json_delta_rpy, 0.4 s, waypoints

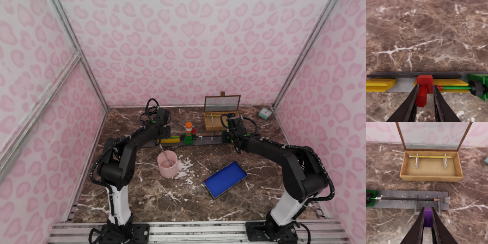R 438 -184 100, 69 2 -72, 3 -100 0, 14. L 459 171 82, 51 1 -86, 2 -100 0, 29. Camera -117 58 883, 63 0 -77, -1 -100 -1

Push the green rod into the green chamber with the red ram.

{"right": {"position": {"x": 0.0, "y": 0.1, "z": 0.0}, "rotation": {"roll": 0.1, "pitch": -0.1, "yaw": 0.0}, "grip": 0.00}, "left": {"position": {"x": -2.8, "y": -18.7, "z": -2.0}, "rotation": {"roll": 0.2, "pitch": 0.5, "yaw": 0.4}, "grip": 0.30}}
